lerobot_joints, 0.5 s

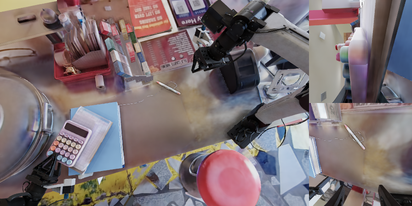R joints 7 90 86 -77 -17 28, 296 -317 346, 11 32 -94, -32 -88 -34, 55. L joints 8 109 33 66 68 103, 376 296 266, 49 -87 -7, 1 9 -100, 35. Camera 154 4 910, 24 -18 -95, -62 -79 -1
{"right_j1.pos": 6.5, "right_j2.pos": 89.8, "right_j3.pos": 85.8, "right_j4.pos": -77.4, "right_j5.pos": -17.3, "right_j6.pos": 27.6, "right_grip.pos": 58, "left_j1.pos": 8.0, "left_j2.pos": 109.5, "left_j3.pos": 32.6, "left_j4.pos": 65.9, "left_j5.pos": 68.0, "left_j6.pos": 103.2, "left_grip.pos": 37}

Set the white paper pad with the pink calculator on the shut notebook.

{"right_j1.pos": 6.5, "right_j2.pos": 89.8, "right_j3.pos": 85.8, "right_j4.pos": -77.4, "right_j5.pos": -17.3, "right_j6.pos": 27.6, "right_grip.pos": 58, "left_j1.pos": 8.0, "left_j2.pos": 109.5, "left_j3.pos": 32.2, "left_j4.pos": 64.6, "left_j5.pos": 68.4, "left_j6.pos": 103.3, "left_grip.pos": 0}
